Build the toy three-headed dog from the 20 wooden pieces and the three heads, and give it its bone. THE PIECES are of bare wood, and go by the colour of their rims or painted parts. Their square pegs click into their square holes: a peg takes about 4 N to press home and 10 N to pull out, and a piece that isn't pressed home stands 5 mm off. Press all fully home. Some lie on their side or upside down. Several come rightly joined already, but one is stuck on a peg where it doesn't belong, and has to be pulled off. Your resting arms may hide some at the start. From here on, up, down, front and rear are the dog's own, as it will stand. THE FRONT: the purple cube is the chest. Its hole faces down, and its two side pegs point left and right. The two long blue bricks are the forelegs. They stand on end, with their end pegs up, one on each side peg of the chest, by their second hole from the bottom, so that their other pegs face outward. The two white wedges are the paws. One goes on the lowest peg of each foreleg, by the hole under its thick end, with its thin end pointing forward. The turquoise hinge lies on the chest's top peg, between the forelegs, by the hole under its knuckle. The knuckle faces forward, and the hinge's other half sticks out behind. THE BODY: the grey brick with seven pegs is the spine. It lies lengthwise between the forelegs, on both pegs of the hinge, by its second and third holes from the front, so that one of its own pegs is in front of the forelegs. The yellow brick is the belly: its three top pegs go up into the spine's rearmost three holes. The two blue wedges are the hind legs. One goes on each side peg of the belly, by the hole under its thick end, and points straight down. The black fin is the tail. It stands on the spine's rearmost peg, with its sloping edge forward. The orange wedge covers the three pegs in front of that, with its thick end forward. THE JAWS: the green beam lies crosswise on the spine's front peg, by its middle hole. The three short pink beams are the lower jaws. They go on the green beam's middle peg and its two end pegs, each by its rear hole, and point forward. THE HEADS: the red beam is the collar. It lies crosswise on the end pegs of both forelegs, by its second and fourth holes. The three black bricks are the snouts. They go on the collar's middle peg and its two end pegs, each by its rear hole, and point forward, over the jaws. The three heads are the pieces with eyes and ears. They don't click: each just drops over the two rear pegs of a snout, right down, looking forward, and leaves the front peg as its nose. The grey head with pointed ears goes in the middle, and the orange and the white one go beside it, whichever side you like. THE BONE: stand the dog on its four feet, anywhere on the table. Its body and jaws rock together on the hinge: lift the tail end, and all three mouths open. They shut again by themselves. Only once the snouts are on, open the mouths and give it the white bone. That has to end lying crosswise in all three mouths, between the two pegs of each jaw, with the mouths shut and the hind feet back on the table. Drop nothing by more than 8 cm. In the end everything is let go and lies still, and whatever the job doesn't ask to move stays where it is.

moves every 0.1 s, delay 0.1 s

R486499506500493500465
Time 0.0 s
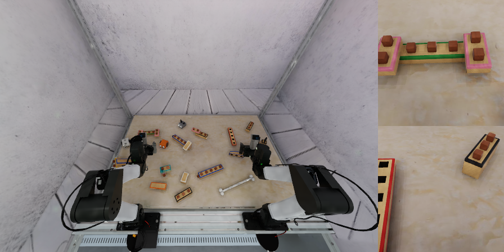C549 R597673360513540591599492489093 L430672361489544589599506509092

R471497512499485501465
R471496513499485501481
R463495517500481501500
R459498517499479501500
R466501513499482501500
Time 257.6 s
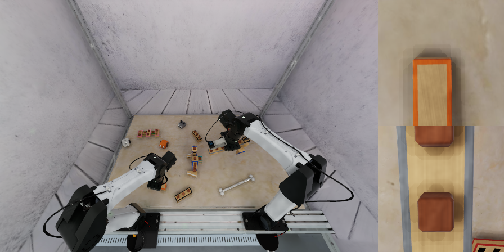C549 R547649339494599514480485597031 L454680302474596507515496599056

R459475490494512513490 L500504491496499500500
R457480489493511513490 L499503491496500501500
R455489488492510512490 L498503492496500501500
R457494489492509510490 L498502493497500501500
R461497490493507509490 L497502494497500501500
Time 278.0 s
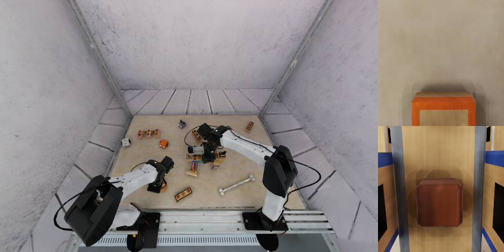C549 R520671333478598501498499600057 L450694301474596504516500599031

R493490500501501506500 L501500500500500500470
R497477501501501505500 L502489500
R502465502501501505500 L503478501500502500490
R513452499504504506500 L507457503500507500490
R522446492507505506500 L512439505501512499490
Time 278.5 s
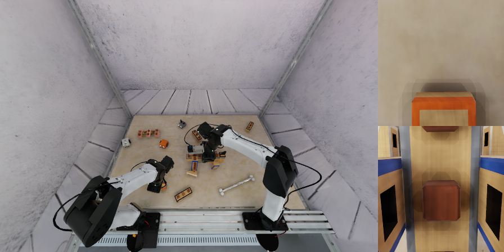C549 R519667333476597501498498600057 L451692301474596504516500599031

R534454485509508506500 L515440504500518500490
R540467481510510506500 L513450499498521502490
R536483484509511504500 L507466494495519504490
R534485491511512505500 L507470496496520504490
R532483496514513506500 L510469500498521503490
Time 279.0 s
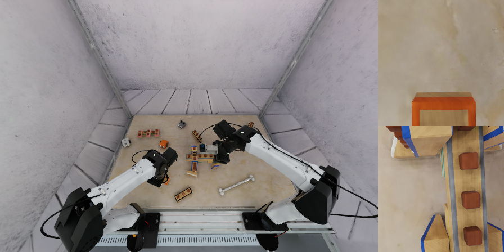C549 R532652324469594513506488599057 L458673305478597511535497594031

R530484498514512506500 L512470503499520503490
R531480497515513507500 L513471505499521502490
R532480497516513507500 L513472505499521503490
R530483497514513506500 L512475504499520503490
R531482496515513506500 L513475505500521502490
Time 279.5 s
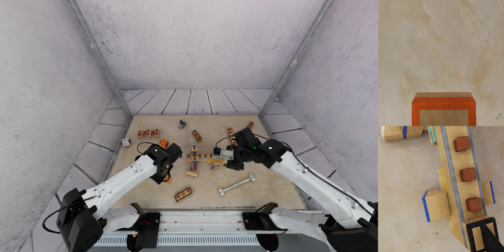C549 R545645318465588531520474595057 L463663306480597516556498583031

R532481496515513507500 L514475506500521502490
R531484496513512506500 L513477506500520502490
R532481495514512506500 L515477506500521502490
R533482494514512506500 L515477506500522502490
R531486494512511505500 L515478506501520502490
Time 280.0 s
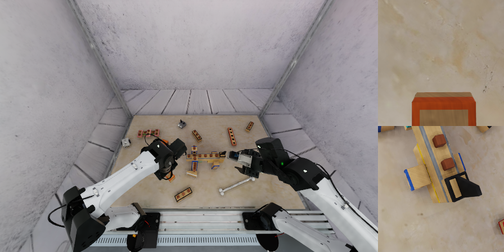C549 R559637313464577553536460584057 L470655309484597520575499566031

R532485492512511505500 L516478507501521501490
R532484489512510505500 L516479506501522501490
R528487489510508504500 L515481506501521501490
R515493493506504503500 L519479507501523501490
R502498498503499501500 L522478508500526500490
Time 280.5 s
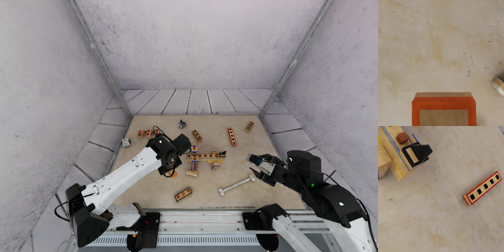C549 R572631308469565570551449570057 L475649311488597523587499548031

R497501501 L525477509501528500490
R498500502 L527478508500530499490
R498499502 L528480507500531499490
R498499503 L528481508500531499490
R499499503 L529483507500532499490
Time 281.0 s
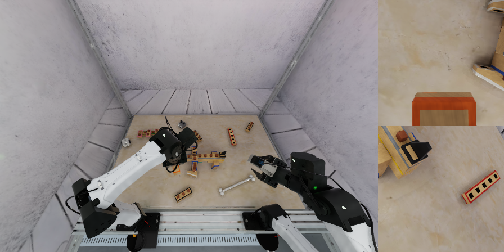C549 R572631308469565569550449570057 L483642315495596526598500519031

R499497503 L529483507500532499490
R499496503 L530485507500532499490
R500496503 L531486507500532498490
R500497502 L531488507500532498490
R500498502 L532488507501532497490
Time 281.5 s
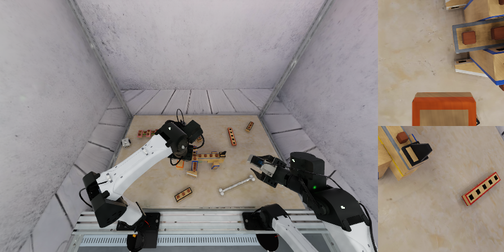C549 R572631308468564570550449570057 L492639319503597525599502484031

L531489508501532497490
L531490509501532497490
L532492509501532496490
L532494509501532496490
L532495508501532496490
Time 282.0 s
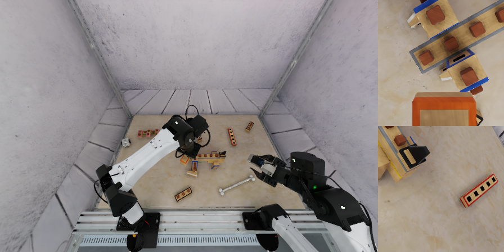C549 R572630308468563570550449569057 L500638322510597521587502450031

L534495509501532496490
L534497509501532495490
L533498509501532495490
L532501507501532495490
L533501508501532495490
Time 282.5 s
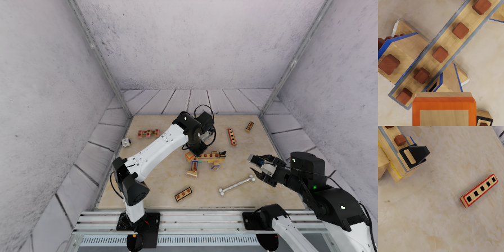C549 R572630308468563570550449569057 L510640326516598515563501423031

L533503508501532495490
L533504509501532495490
L532508508501532495490
L532510507501532494490
L531514505501529494490
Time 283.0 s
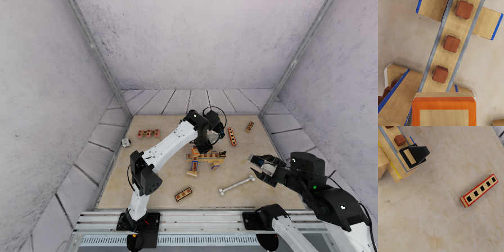C549 R572630308468563570550449569057 L519645330520598507532500405031

L530515503501525494490
L528513502501521494490
L525506503501516493490
L524503503502511492490
L523501502502508492490
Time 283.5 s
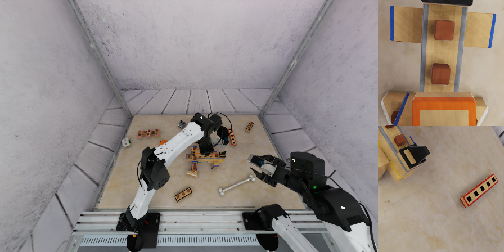C549 R572630308468563570550449569057 L523653332519598500509498400031

L522501501502506492490
L521504499501505493490
L520507498500505494490
L520508498499504494490
L520508499499504494490
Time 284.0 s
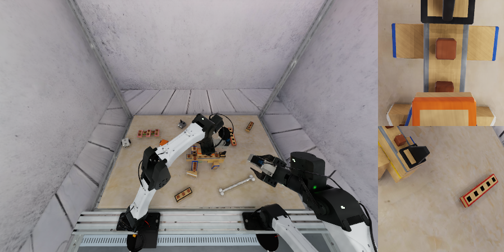C549 R572630308468563570550449569057 L526655333521598501505500400031

L518506498499504494490
L516505498499503495490
L515502497499503495490
L515500497499503494490
L514499498499503494490
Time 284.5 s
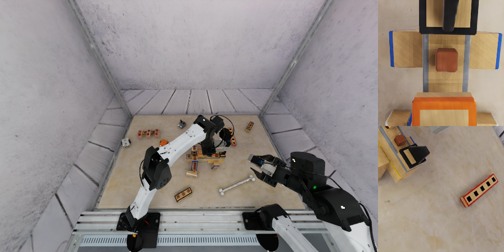C549 R572630308468563570550449569057 L527657333521598501505500400031

L514499497499503494490
L512499498500503496490
L509500498500502497490
L505500499
L502498501
